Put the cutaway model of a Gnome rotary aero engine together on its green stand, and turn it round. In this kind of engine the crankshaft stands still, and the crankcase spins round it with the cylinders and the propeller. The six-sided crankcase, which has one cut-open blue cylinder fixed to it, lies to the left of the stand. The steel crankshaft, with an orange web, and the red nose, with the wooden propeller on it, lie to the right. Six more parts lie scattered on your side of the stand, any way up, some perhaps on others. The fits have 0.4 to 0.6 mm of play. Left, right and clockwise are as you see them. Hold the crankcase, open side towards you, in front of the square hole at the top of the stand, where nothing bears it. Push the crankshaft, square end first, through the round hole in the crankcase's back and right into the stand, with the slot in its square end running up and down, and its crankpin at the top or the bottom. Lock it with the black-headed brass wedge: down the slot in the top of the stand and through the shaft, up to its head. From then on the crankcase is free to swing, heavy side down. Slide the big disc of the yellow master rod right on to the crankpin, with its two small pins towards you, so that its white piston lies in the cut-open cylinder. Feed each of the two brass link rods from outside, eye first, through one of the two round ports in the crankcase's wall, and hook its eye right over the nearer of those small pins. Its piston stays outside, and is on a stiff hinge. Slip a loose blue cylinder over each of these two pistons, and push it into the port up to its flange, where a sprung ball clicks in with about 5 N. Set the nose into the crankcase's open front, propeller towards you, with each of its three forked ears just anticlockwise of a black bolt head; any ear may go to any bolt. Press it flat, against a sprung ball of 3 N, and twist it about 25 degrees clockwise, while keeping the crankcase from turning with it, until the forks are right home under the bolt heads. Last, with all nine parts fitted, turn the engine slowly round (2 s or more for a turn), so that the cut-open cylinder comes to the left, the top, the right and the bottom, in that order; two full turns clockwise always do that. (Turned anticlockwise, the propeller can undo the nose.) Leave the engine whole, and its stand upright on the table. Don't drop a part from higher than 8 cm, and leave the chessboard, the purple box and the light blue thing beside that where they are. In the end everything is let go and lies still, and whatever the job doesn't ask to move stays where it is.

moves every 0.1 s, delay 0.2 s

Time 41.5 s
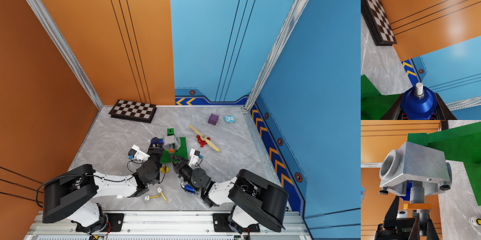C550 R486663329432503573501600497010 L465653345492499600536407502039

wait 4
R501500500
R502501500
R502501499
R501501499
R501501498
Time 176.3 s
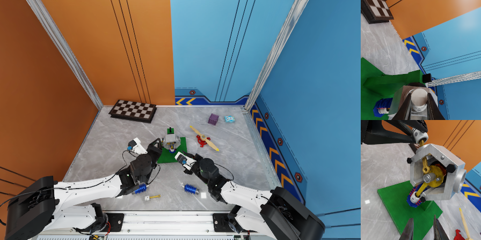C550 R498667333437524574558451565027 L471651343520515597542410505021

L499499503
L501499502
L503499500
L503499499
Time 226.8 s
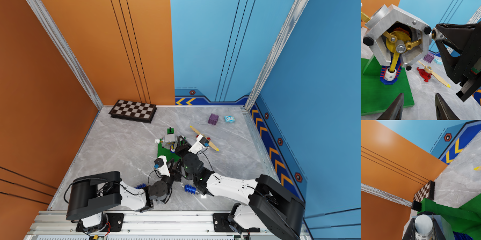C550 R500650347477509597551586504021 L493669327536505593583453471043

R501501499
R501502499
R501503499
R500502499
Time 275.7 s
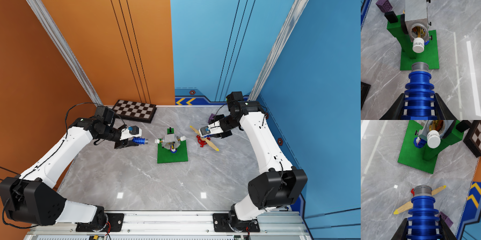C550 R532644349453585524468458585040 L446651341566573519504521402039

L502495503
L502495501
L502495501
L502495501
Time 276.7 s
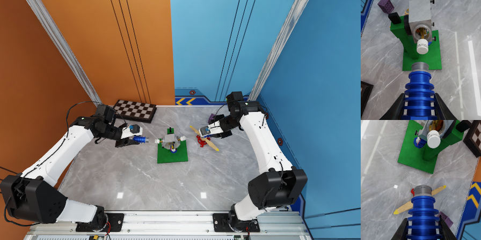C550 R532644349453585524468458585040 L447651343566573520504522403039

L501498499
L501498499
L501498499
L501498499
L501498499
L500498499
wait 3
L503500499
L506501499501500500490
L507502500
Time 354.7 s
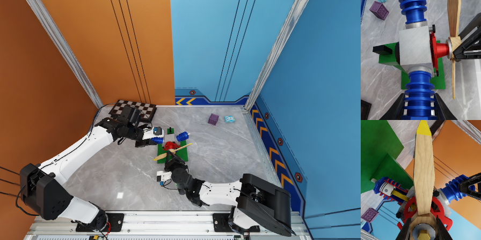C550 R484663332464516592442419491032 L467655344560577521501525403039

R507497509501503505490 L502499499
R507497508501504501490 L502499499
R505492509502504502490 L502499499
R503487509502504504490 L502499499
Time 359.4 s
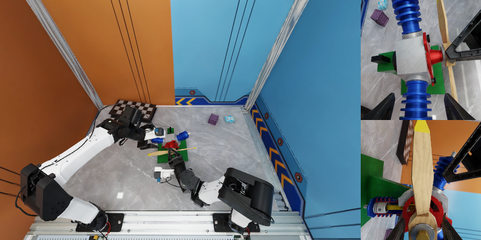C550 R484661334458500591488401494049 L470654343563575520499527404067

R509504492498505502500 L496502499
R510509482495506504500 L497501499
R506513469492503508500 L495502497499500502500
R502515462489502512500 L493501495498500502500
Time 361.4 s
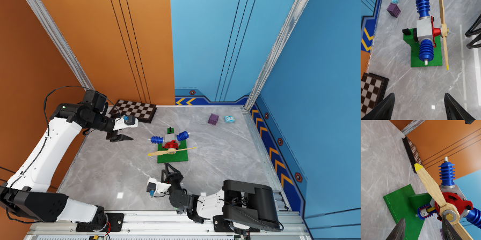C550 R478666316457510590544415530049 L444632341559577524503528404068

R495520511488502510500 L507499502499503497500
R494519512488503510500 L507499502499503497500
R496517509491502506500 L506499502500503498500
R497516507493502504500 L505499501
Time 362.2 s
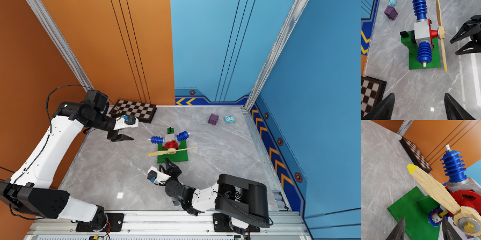C550 R475669323458515590561431539049 L446632341561576521501526403068

R500515507495503500500
R500514505496502499500
R500514502497501498500
R501514501497501498500
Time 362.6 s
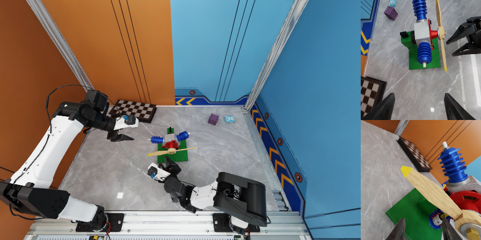C550 R475669326460515590565435540049 L446632341562576521501526403068

R501513501497501498500
R501512501497501498500
R501511501498501498500
R501507501
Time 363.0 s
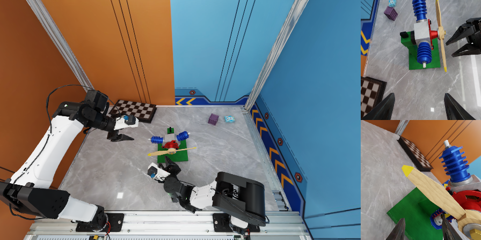C550 R475670326460516590565435541049 L446632341562576521501526403068

R500503501
hold
hold
hold
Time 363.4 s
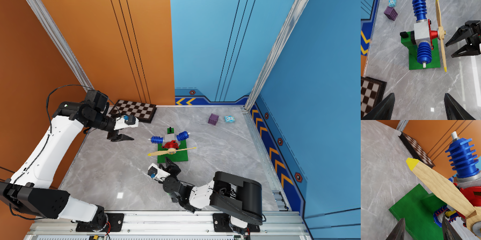C550 R475673326460518590564435541049 L446632341562576521501526403068

hold
hold
R499499498500500499460
R497498497500499499460
R495498496500498500470
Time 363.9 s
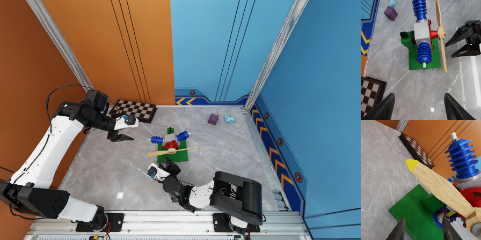C550 R475673326460518590564435541040 L446632341562576521501526403068

R495498497500497500492
R496498505
R497497514
R498497519500499500500
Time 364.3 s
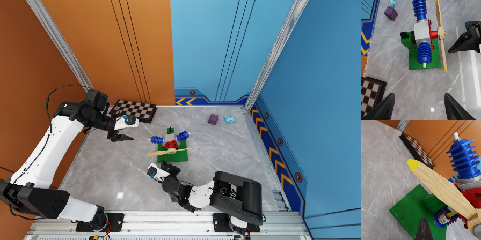C550 R474673326460519590563435542000 L446632341562576521501526403068

R498499521
R499504519500500497500
R501508519499501494500
R496502511499500494500
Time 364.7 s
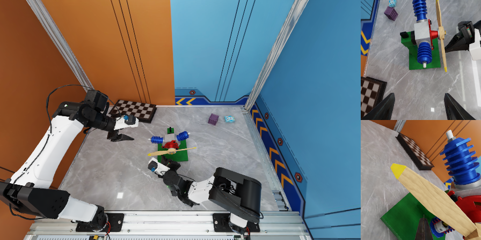C550 R474672333461519590565437542000 L446632341562576521501526404068

R490495502500499495500
R488490496500498495500
R489489493499498494500
R489478492500497496500
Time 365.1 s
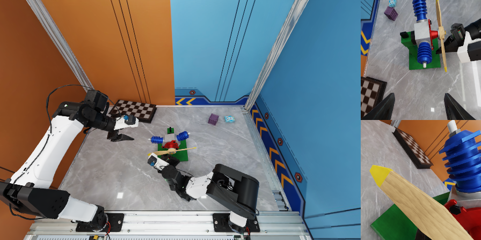C550 R473672337463521590564435541000 L446632341562576521501526404068

R491465492501498498500
R496454495
R500448497503499502500
R507448498503499503500
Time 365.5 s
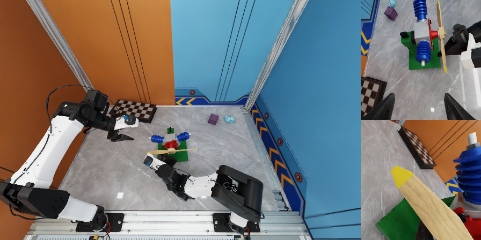C550 R470669336462525589560433544000 L446632341562576521501526404068

R512452497503499502500
R518459497
R523464499502499501500
R529468501
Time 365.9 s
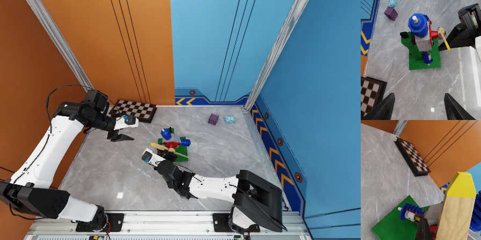C550 R472655335460523589561435544000 L446632341562576521501526404068

R533471502503499502500
R537481501503499501500
R537492500502499500500
R536502499502498499500
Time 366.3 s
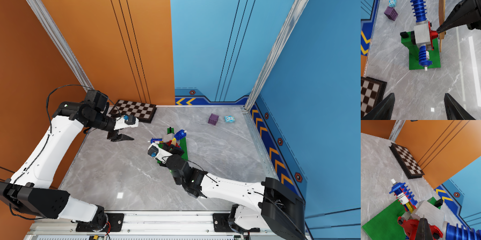C550 R480644336459519589564437544000 L446632341562576521501526404068

R535506500502499499500
R534511501503499500500
R530512502504500501500
R526515502505500502500
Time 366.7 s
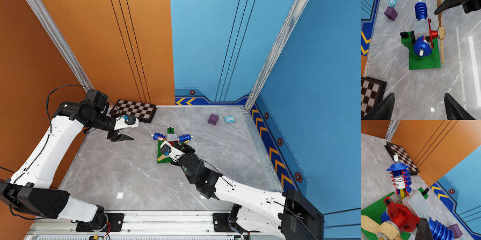C550 R491644337458518589565437543000 L446632341562576521501526404068

R523517503505500502500
R518521503505501502500
R515524503505502502500
R506529501504501501500
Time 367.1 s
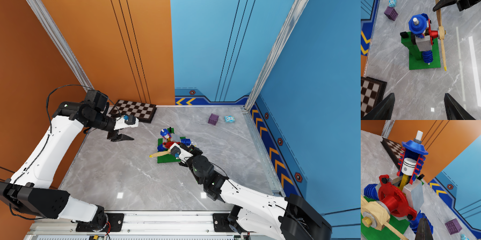C550 R500650338459515590567438541000 L446632341562576521501526404068

R501534500503501500500
R495535499502501499500
R491534499501501498500
R486531497500502498500
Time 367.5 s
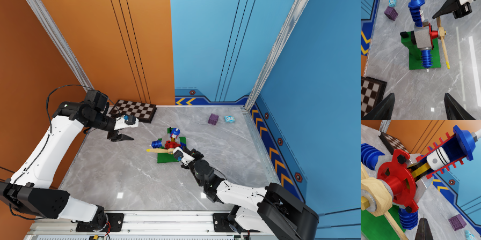C550 R501661340460515591568438540000 L446632341562576521501526404068

R481529495500501497500
R475524494500501497500
R471521495499501497500
R467515494498500497500
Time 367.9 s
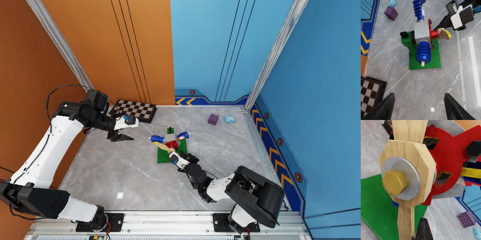C550 R497674340463519591566436540000 L446632341562576521501526404068

R466511493498500497500
R466504493499499497500
R466500492499499497500
R468492492499499497500
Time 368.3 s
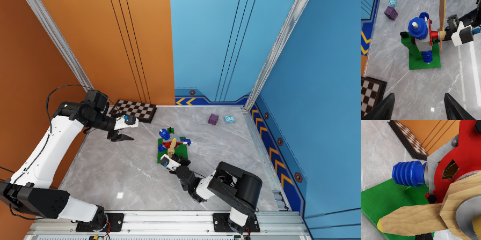C550 R486678339464521591564434540000 L446632341562576521501526404068

R469486492499499497500
R474479492
R478472492
R483460493501499501500
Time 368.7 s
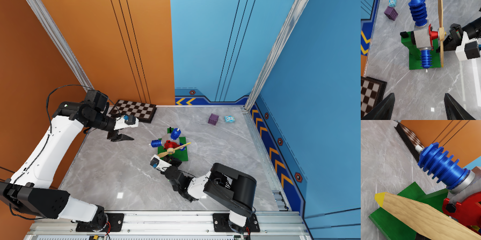C550 R475676337463523590561433542000 L446632341562576521501526404068

R487451494502499504500
R493448496503500506500
R498450497503500507500
R501464498503501506500
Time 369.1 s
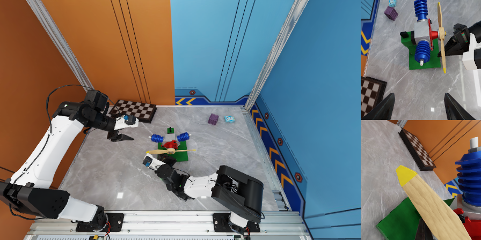C550 R470668336461524589559432544000 L446632341562576521501526404068

R501475498502501504500
R501483498502502504500
R502483499503502505500
R504491496502504504500
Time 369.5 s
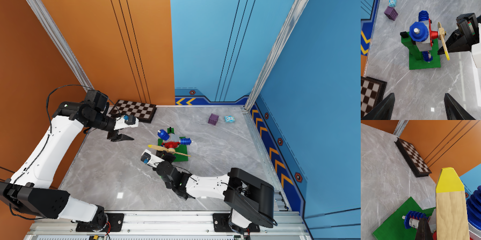C550 R469659336460521589562434543000 L446632341562576521501526404068

R506500492502505503500
R510502481501507502500
R513504471501507502500
R513503461501506501500
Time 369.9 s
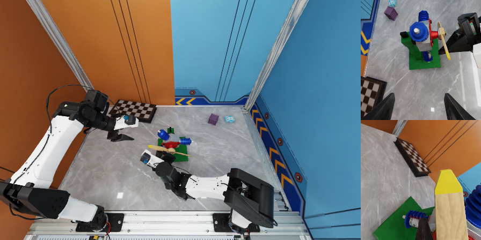C550 R469659335461520590563434542000 L446632341562576521501526404068

R513499459501505501500
R513495463501504502500
R513496473501504501500
R512498479501504501500
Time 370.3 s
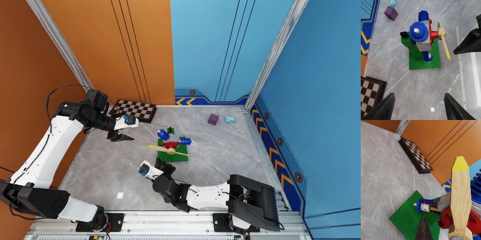C550 R469661322462520590563434541000 L446632341562576521501526404068

R509498481501502500500
R507498482
R507497484501500500500
R507497487
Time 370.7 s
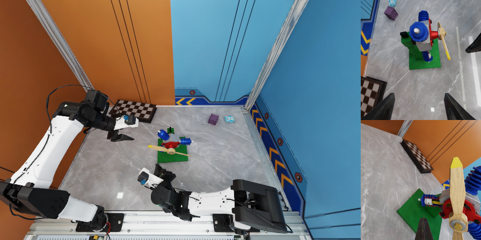C550 R470661315462520590564435541000 L446632341562576521501526404068

R507497488
R507497488501501500500
R507497489501500501500
R506496489
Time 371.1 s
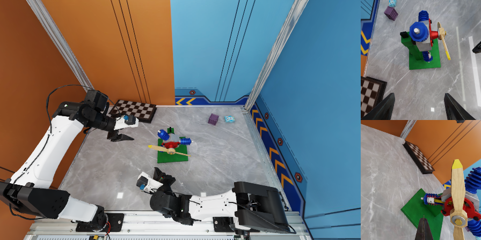C550 R469661311461520590563435542000 L446632341562576521501526404068

R507497492
R507497494
R508497497
R508497497
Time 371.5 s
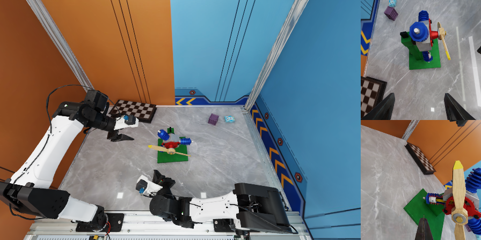C550 R469660309459519589563435543000 L446632341562576521501526404068

R507497497
R506498498
R504499499
R502501500
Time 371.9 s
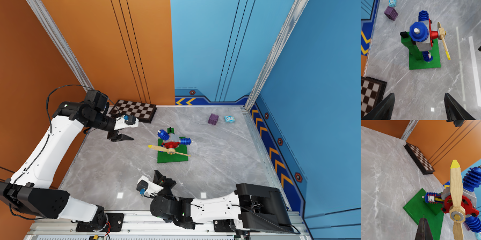C550 R470660308460519590564435542000 L446632341562576521501526404068

hold
hold
hold
R500500500500499500540
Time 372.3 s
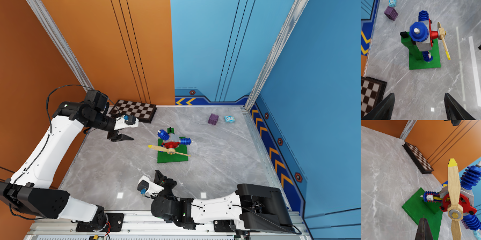C550 R471660308461518590564435541000 L446632341562576521501526404068

R500500500500499500540
R499500500500499500540
R498498500500499500532
R498498500500499500524
R498498500500499500509
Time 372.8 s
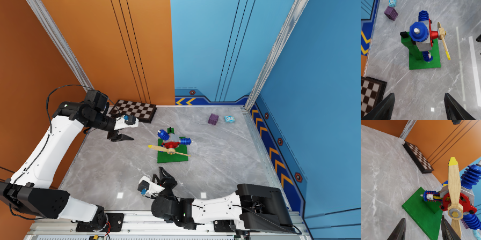C550 R471660308461519590564435541054 L446632341562576521501526404068

R498499500
R498499500
hold
hold
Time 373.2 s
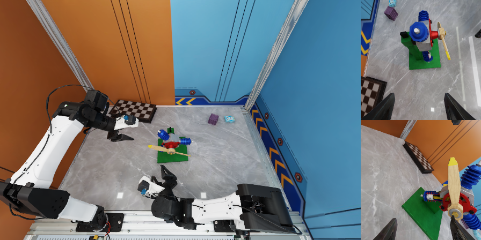C550 R471660308461519590564435541070 L446632341562576521501526404068

hold
hold
hold
hold
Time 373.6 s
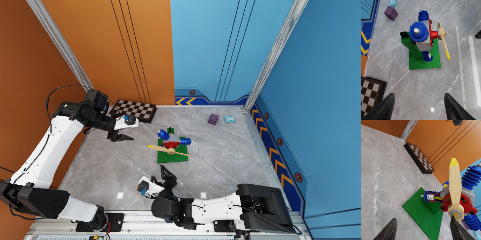C550 R471660308460519590563434542070 L446632341562576521501526404068

hold
hold
hold
hold
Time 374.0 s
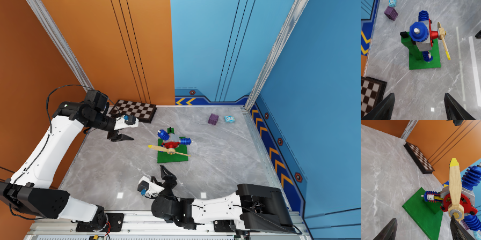C550 R471660308460519590563434542070 L446632341562576521501526404068

hold
hold
hold
hold
